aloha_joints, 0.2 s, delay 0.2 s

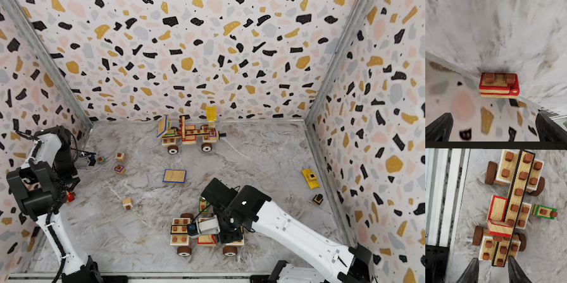R joints 52 70 68 -74 -8 -51, 125 -106 176, 5 28 -96, 97 22 11, 34. L joints 22 128 111 -78 -20 72, 363 512 85, -20 30 -93, -78 -63 -4, 90. Camera -118 -107 907, 63 2 -77, 0 -100 -3
[0.378, 2.238, 1.936, -1.358, -0.355, 1.251, 0.97, 0.903, 1.228, 1.180, -1.286, -0.140, -0.885, 0.36]

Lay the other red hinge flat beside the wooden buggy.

[0.390, 2.248, 1.913, -1.358, -0.370, 1.268, 0.98, 0.966, 1.257, 1.251, -1.321, -0.014, -0.813, 0.37]
